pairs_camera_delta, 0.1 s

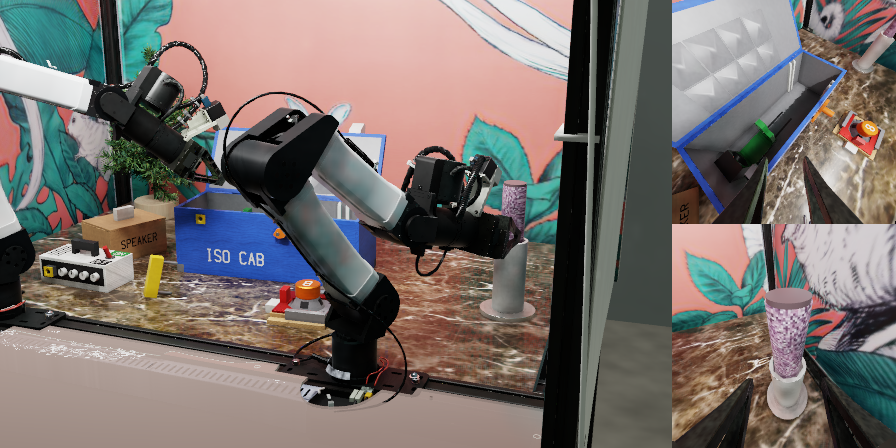R 255 13 1298, 70 6 71, 69 21 -69, 70. L -219 -84 1475, 72 51 47, 41 25 -88, 38. Camera 518, 0 -96 -27

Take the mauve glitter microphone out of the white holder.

R: position x=+17 y=-23 z=+8 rotation rx=+2.1 ry=+0.4 rz=-2.9 grip=+1 | L: position x=+0 y=+0 z=+0 grip=+1
